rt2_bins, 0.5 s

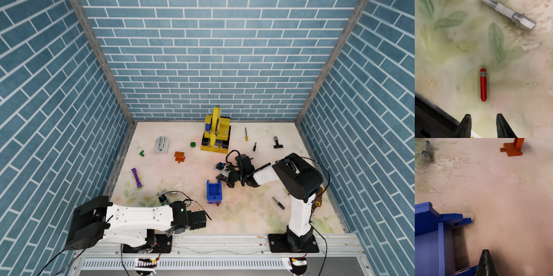R 306 -4 18, 20 79 -58, 97 -24 0, 0. L 88 204 54, 34 24 -91, 59 -81 0, 29. Camera -130 62 874, 64 -1 -77, 0 -100 1

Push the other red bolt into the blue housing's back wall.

0 128 128 128 128 128 128 255 132 128 111 126 127 127 172
